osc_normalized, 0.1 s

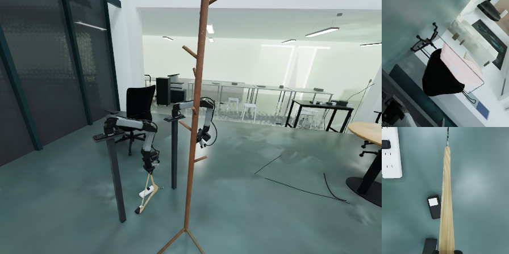R 51 -22 418, -3 18 -98, 100 5 -2, 12. L 270 298 703, 24 -92 -32, 71 -6 70, 59. Camera 1148 -680 1417, -63 67 -38, 71 70 5

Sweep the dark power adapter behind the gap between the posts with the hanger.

[0.030, -0.001, 0.000, 0.007, 0.005, -0.032, 1.00, 0.000, 0.000, 0.000, 0.000, 0.000, 0.000, -0.29]
